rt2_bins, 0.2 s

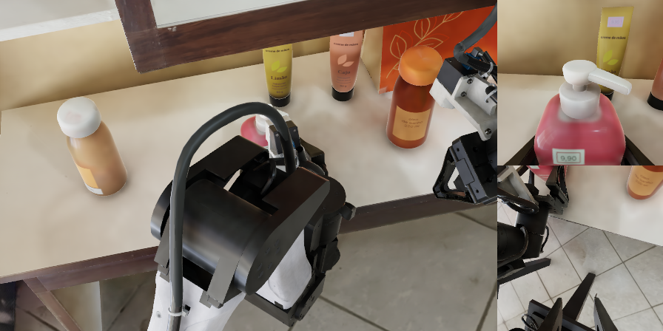R 211 -224 156, 29 35 -89, 23 -93 -29, 27. L 396 -62 40, 99 4 -11, 4 -100 -1, 68. Camera -114 33 759, 56 -7 -82, -22 -97 -7

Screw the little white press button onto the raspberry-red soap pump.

0 128 128 128 128 128 128 181 128 128 127 127 128 128 0
